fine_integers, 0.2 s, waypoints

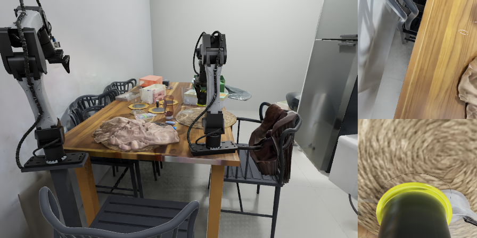R 354 -354 142, 4 3 -100, 9 -100 -3, 52. L 271 347 314, 46 -1 -89, 0 -100 2, 93. Camera -727 -57 451, 92 -14 -37, -15 -99 0
35360,-35439,14228,-31073,-1402,-608,5209,27056,34725,31375,30366,42,7446,9320

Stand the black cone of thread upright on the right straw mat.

37825,-37625,13544,-30858,-1552,-400,4902,27046,34720,31382,30362,40,7447,9320
